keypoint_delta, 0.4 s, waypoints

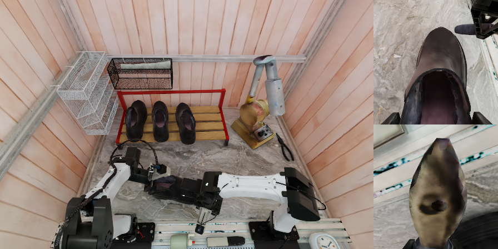R 95 795 198, 5 100 -4, -93 6 36, 33. L -80 753 294, 84 54 0, 2 -3 -100, 67. Camera 871, 1 77 64, 100 -1 0

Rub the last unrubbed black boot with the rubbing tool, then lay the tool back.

R501500494472500499533497474 L500506501496507543498503462
